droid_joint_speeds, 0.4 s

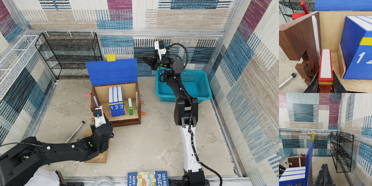R joints 6 149 138 68 -74 54, 547 -88 358, 6 97 24, 100 -6 1, 0. L joints -52 85 31 30 -60 -20, 323 130 146, 96 17 -22, 17 -99 -2, 20. Camera -115 -61 876, 63 -1 -78, -2 -100 0

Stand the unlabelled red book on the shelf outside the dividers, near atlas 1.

[0.00, 0.00, -0.01, 0.00, 0.00, 0.00, 1.00, 0.17, 0.17, 0.08, 0.10, 0.10, 0.05, 1.00]
